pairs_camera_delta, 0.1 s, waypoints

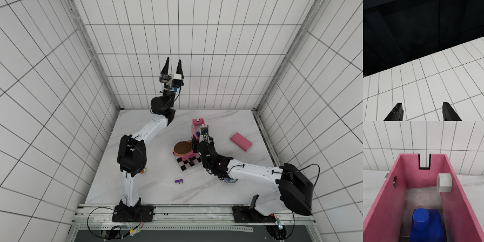R 99 84 799, -12 -56 82, 99 -7 10, 63. L -31 -248 614, 18 -92 -35, 95 7 30, 45. Camera 882, 0 -64 -76

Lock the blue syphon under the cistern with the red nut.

R: position x=+5 y=+8 z=+7 rotation rx=-0.5 ry=+1.4 rz=+0.2 grip=-41 | L: rotation rx=+0.7 ry=+0.1 rz=-0.2 grip=-1
